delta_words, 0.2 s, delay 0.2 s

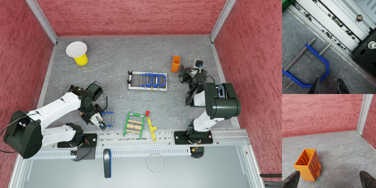R 292 791 581, 5 17 98, 100 7 -6, 99. L -224 866 278, 17 97 -18, -73 0 -68, 27. Camera 917, 0 89 46, 100 0 0

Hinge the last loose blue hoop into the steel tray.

R right 0 L right 4 down 21 away 4 tipaway 1 tipright 1 open 1
